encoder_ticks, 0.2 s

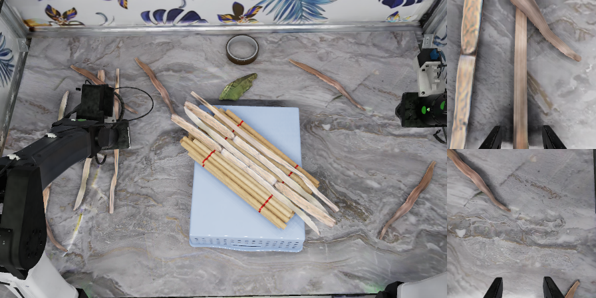R joints -13 94 77 -45 -6 -12, 400 -383 154, 47 0 -88, 0 -100 0, 37. L joints -6 107 62 -18 -7 -10, 419 281 22, 44 8 -89, 10 -99 -4, 38. Camera 11 12 838, 41 0 -91, -1 -100 -1
1896,3119,2926,1541,1979,1911,37,1976,3271,2750,1848,1966,1938,38

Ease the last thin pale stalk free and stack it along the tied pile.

1896,3119,2926,1541,1979,1911,37,1983,3280,2733,1904,1985,1942,39
